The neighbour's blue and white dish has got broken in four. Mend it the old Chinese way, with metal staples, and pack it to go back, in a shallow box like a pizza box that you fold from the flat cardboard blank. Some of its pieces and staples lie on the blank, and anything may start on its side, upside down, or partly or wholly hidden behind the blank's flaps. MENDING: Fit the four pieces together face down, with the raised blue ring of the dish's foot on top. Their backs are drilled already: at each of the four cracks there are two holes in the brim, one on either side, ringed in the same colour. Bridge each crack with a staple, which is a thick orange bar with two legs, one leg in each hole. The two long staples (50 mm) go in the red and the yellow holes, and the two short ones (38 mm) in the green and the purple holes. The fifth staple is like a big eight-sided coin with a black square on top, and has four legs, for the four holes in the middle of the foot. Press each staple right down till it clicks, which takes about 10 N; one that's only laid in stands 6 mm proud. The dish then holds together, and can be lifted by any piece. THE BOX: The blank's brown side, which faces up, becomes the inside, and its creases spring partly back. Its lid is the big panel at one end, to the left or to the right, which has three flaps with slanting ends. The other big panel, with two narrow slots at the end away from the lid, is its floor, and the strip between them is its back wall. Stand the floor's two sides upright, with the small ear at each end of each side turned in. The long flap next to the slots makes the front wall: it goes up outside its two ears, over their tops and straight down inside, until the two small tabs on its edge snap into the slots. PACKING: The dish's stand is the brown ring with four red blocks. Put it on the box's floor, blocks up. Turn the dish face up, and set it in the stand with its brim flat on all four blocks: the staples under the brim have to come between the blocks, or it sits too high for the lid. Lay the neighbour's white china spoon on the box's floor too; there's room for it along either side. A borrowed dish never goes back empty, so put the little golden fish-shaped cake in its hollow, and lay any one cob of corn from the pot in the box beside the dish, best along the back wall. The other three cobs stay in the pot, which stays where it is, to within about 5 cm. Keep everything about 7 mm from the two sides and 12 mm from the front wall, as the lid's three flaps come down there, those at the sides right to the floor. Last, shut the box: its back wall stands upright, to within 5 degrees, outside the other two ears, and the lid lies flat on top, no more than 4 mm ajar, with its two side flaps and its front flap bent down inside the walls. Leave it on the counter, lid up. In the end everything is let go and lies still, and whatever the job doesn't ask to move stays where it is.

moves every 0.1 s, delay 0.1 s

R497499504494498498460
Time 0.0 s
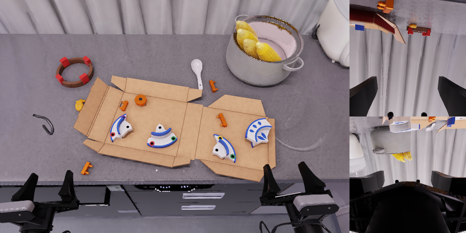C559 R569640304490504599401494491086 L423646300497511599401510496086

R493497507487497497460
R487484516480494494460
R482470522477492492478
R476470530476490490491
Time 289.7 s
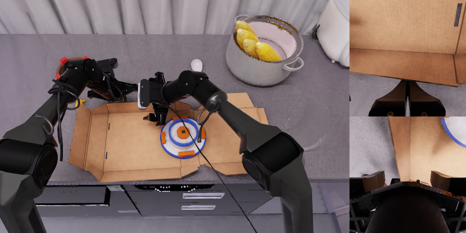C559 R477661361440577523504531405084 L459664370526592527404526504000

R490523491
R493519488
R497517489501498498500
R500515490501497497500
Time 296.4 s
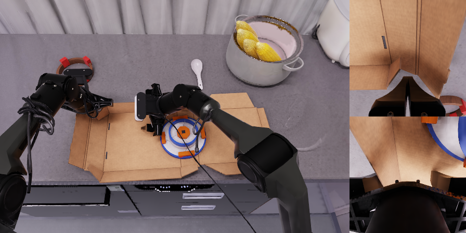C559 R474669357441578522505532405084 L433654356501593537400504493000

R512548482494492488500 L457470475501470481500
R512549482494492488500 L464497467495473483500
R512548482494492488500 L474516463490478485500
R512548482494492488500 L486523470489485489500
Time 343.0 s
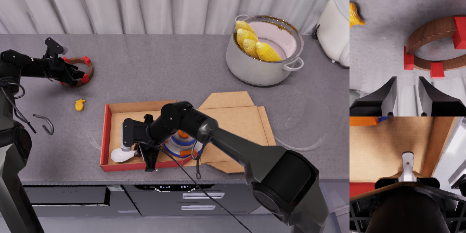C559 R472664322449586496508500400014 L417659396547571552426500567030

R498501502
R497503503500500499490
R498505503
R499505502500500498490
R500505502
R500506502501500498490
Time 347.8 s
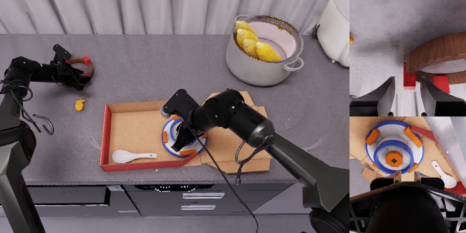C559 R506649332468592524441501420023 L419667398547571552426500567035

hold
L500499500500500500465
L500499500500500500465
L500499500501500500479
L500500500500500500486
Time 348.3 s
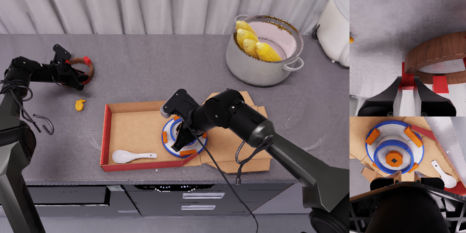C559 R506649332468592525441501420023 L419667398547571552426500567015

L500500500500500500486
L500499500500500500486
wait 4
L500492500
L500485500
L512474493501504501490
L524466486502508501490
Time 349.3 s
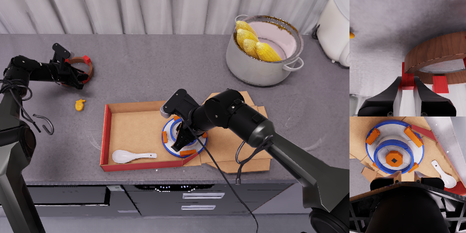C559 R506649332468591525441501420023 L420665398548571552426501567015

L543461472504514502490
L555460462505519503490
L561465452505522503490
L561470447505522502490
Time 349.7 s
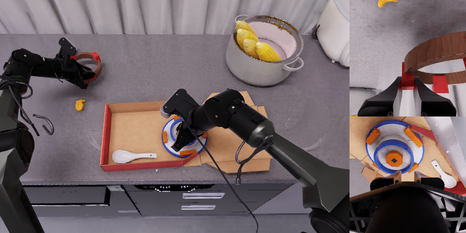C559 R506649332468591525441501420023 L435653388554571546439496579015

L558478441504521501490
L554484438503521500490
L550491435501521499490
L546496432500520499490
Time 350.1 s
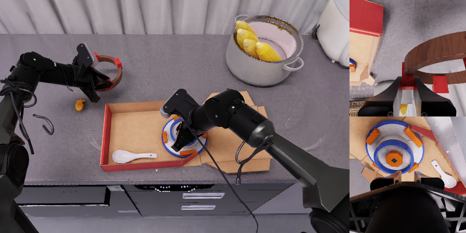C559 R506649332468591525441501420023 L451645371562570537456492589015

L542503429499520499490
L539508426498520499490
L534512429497518498490
L529515433496517498490
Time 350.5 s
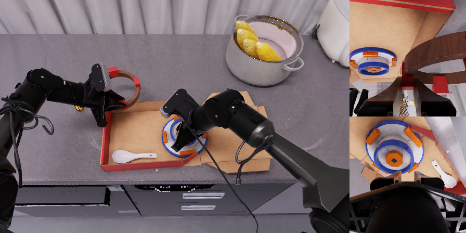C559 R506649332468591525441501420023 L465643349568569526474490596015

L522516445495514498490
L517516454495512498490
L512514467495509498490
L509513476494507498490
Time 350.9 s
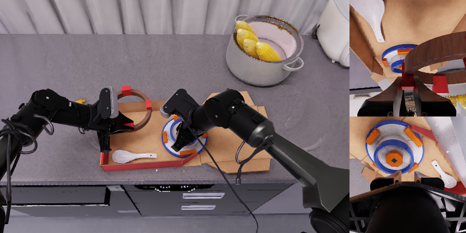C559 R506649332468591525441501420023 L471645332571569517487489599015

L506511486494505499490
L504511491494503499490
L504518493493503499490
L503527494492503500490
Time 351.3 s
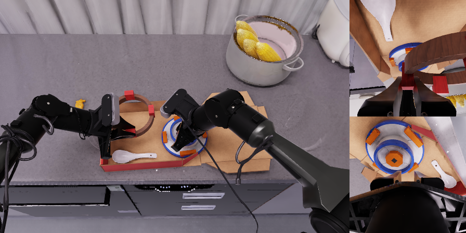C559 R506649332468591525441501420023 L472645328571568515490489599015

L503539495491502501490
L503550497490502502490
L503551498489502502490
L502547498489502501490
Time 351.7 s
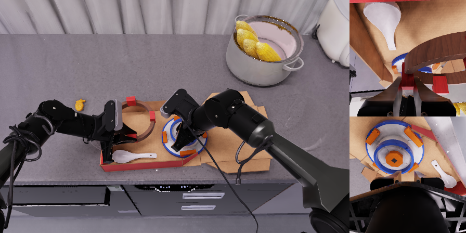C559 R506649332468591525441501420023 L472654328570571512491492599015

L502534496491502500490
L503524494492502499490
L503517494493502499490
L503515493492502499490
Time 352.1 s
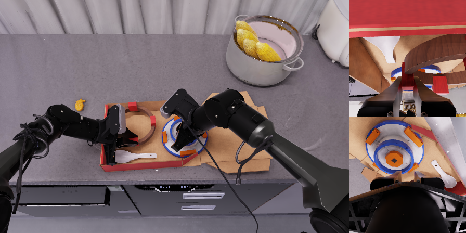C559 R506649332468591525441501420023 L472659328569571512490493599015

L502515493492503499490
L503515492492503499490
L502512492493503499490
L502506493496502499490
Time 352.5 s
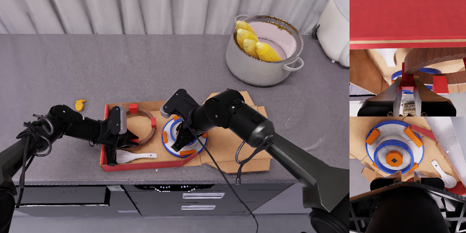C559 R506649332468591525441501420023 L473662328569571508491497600015

L501503495
L501501497
hold
hold
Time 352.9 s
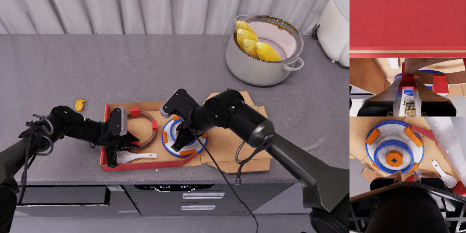C559 R506649332468591525441501420023 L473663327570571506492499600015

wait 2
L500503500
L500506501500501500490
L500506501
L500506502
L499507502
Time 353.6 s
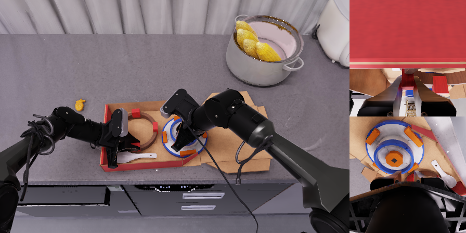C559 R506649332468591525441501420023 L473664326570571505493500600015

L499508503
L499507503
L498505504
L498503503
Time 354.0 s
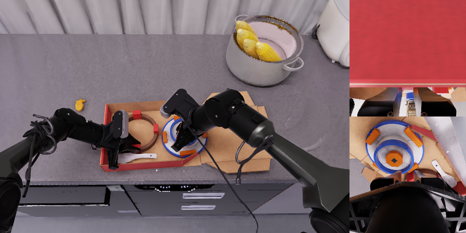C559 R506649332468591525441501420023 L473666326571571504494500600015

L498502503
L498501503
L498501503
L498501503
L498501503
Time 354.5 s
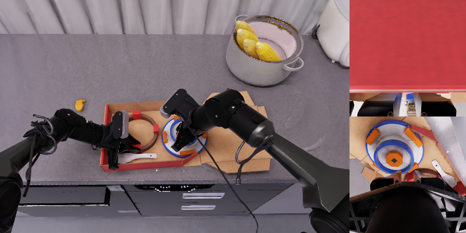C559 R506649332468591525441501420023 L473667326571571504494500600015

L499501502
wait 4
R496507499 L499500500500501501514
R492515498 L500500500500501501509
R488526497 L498498501500500500507
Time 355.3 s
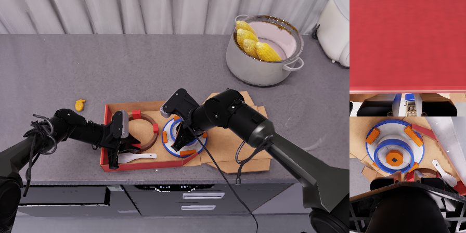C559 R506649332468591526440501420023 L473667327570571505493500600020

R487537496 L497496501
R489539498 L494486500499500500500
R492537500 L492476499498499500500
R495527500 L493469499489488497500
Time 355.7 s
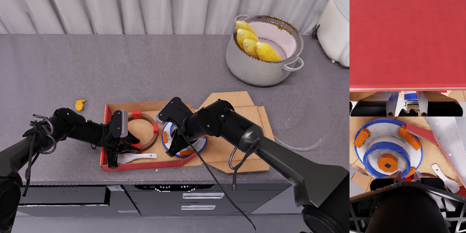C559 R503658332467591526440501420023 L472666328570571505493500600024

R497520500 L496466500480478495500
R499512499 L499467501471467491500
R500509499 L500468502465462489500
R500507498 L501468502462459487500
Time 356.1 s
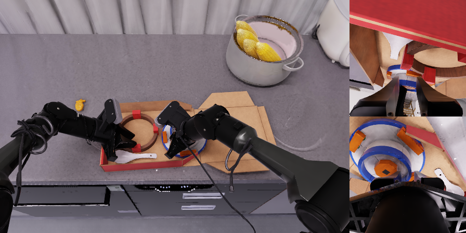C559 R502663333468591526440502420023 L471658329572569508468522592024

R500507497 L501466503461459486500
R499507496 L502465503461459484500
R499506496 L502465503460460483500
R499506496 L502465502460461482500
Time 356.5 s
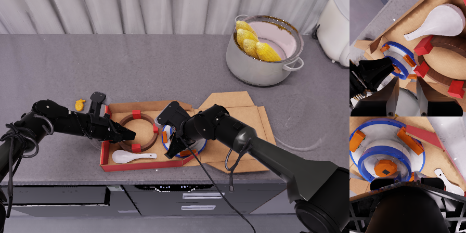C559 R502663333468591526440502420023 L470649330576563515437564544024

R500505497 L501464502459462481500
R500504498 L501463502459463480500
L501463501458464479500
L502463501458465478500
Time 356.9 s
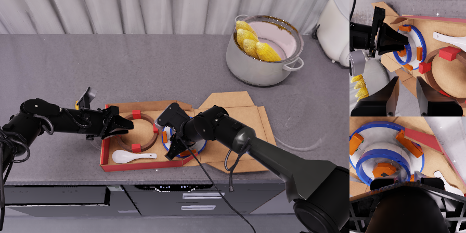C559 R502664332468591525440501420023 L470641331579558521443582490024

L502462500458466477500
L501462500457467475500
L501462499457468474500
L501465499462473477500
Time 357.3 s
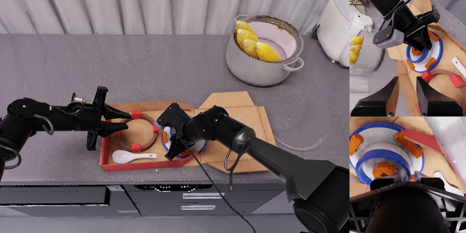C559 R502664332468591525440501420023 L470631331583549528482569430024

L501469499468478479500
L502478499480487486500
L502485500490494492500
L502489500497498496500
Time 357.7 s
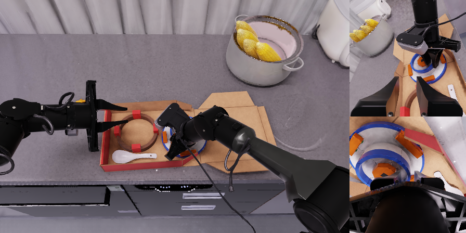C559 R502664332468591525440501420023 L470626331584544531506549413024

L502490500500499497500
L502491500
L502491500
L501493500
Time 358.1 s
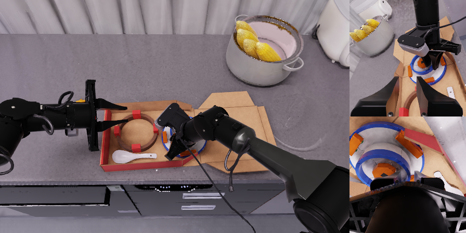C559 R502664332468591525440501420023 L470625331584544531507548413024

L501495501
L501497500
hold
hold
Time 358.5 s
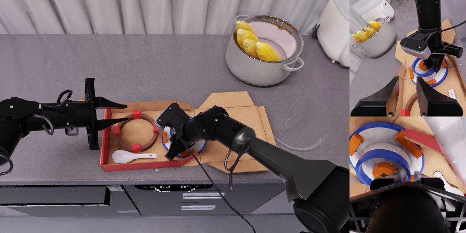C559 R502664332468591525440501420023 L470624331585542532508549413024

hold
R500500500499500500477
R500499500499500500477
R500499500500500500490
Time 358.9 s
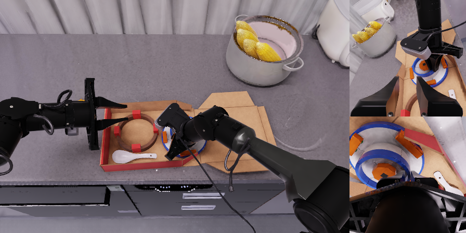C559 R502664332468591525440501420007 L470624331585542532508549413024

R500499500500500500494
R500499500500500500494
R500500500500500500494
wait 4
R500496501
R501492503
R501483504
R500475505
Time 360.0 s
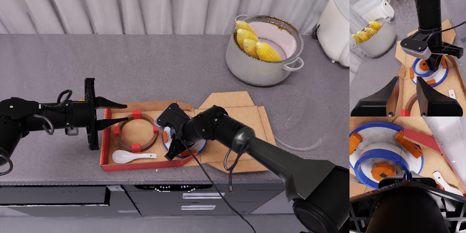C559 R502664332468592524440500420007 L470624331585542532508549413024

R500465508
R499455511503502502494
R500456512504502502494
R501460511504502502494
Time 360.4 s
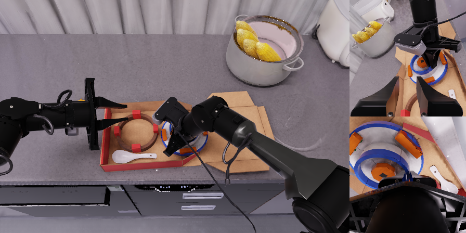C559 R501656332469593520441498420007 L470624331585542532508549413024

R502471509504501502494
R502479507504501502494
R502484507504501502494
R501485507504501502494
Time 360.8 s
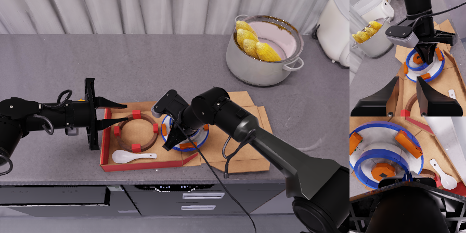C559 R501653333470593520440498420007 L470624331585542532508549413024

R501485507505501502494
R501485508505501503494
R501487507504501502494
R500489505504501502494
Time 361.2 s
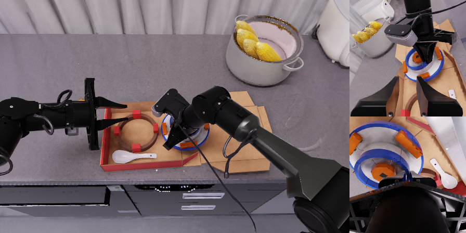C559 R502652333470593521440499420007 L470624331585542532508549413024

R499492503503500502494
R499497501
hold
hold
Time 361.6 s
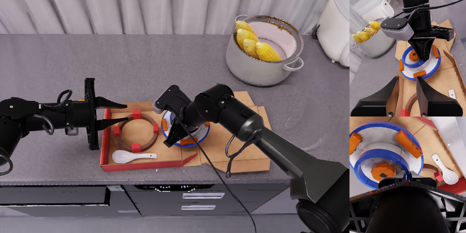C559 R502649334468592524440500420007 L470624331585542532508549413024

hold
hold
hold
hold
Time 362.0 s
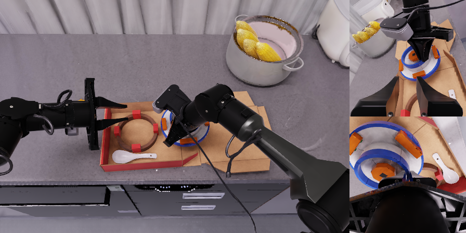C559 R502649335468591525440500420007 L470624331585542532508549413024

hold
hold
hold
hold
R503488510500505504494 L511505505500500500526
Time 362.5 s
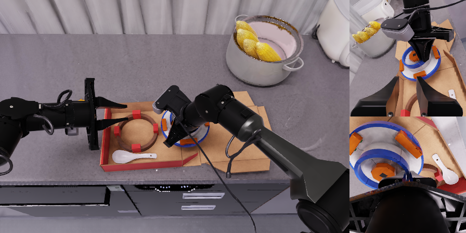C559 R502649334468592524440500420007 L470624331585542532508549413024

R506476520501511509494 L522510509500500499526
R510459529499521520494 L530515513500499500515
R512446533496529528494 L533521515
R511443528491533534494 L522518512
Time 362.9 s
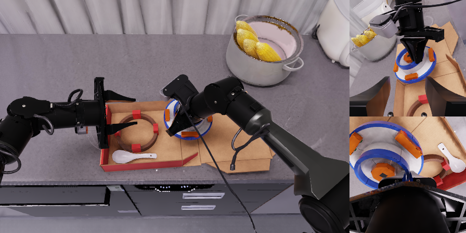C559 R505643341462588528430492429007 L477625333586541532508549413050

R508443523488534538494 L511514508
R505449514484532540494 L503510504
R502454509481531541494 L501508502
R498461503477528541494 L501508501
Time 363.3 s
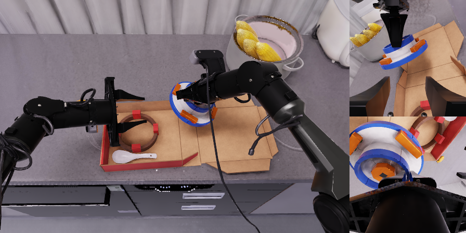C559 R509628348444575535418456464007 L481627335585541533509549414050

R495468499474527542494 L501508501
R491477494469524541494 L500507501
R488483491466523541494 L500505501
R482491486463520540494 L500503500
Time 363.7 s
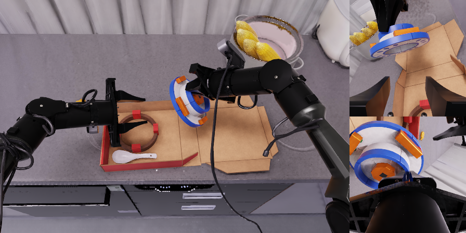C559 R510621348429559537437422505007 L481628335585542533509549413050

R478498483460518540494
R472511476456514536494
R467521470454512534494
R466525467460506525494
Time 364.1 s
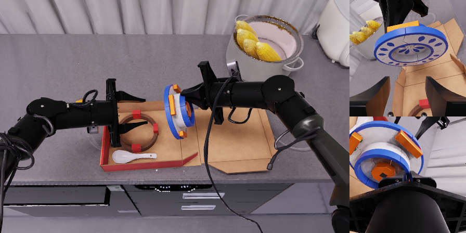C559 R506624343419547535473417549007 L481629335585542533509549413050

R466524465467501519494
R475511474479498513494
R483501483486497510494
R487495489491496509494
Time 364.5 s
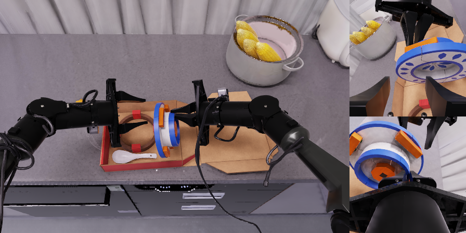C559 R500633336416545529488431571007 L481629335585542533509549413050

R489494490492496508494
R489494490492495508494
R489494489492495508494
R489494489492495508494
